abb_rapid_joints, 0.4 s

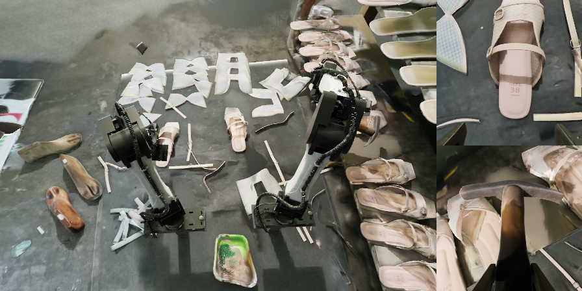R joints -21 109 82 -57 48 96, 298 -437 318, -22 -72 -66, -89 43 -17, 34. L joints 27 113 34 12 14 32, 311 294 115, 46 -4 -89, -14 -99 -3, 84. Camera -176 44 1056, 47 -2 -88, -4 -100 0
T_ROB_R: MoveAbsJ [-21.3,109.3,81.7,-57.0,48.1,96.4], vmax, fine, tool0;
T_ROB_R: g_MoveTo 33.5;
T_ROB_L: MoveAbsJ [26.6,112.6,34.5,12.0,13.8,31.8], vmax, fine, tool0;
T_ROB_L: g_MoveTo 83.7;

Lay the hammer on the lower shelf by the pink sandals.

T_ROB_R: MoveAbsJ [-21.2,111.7,82.5,-66.7,54.2,97.1], vmax, fine, tool0;
T_ROB_R: g_MoveTo 0.0;
T_ROB_L: MoveAbsJ [26.8,114.6,34.1,14.4,17.2,32.8], vmax, fine, tool0;
T_ROB_L: g_MoveTo 84.0;
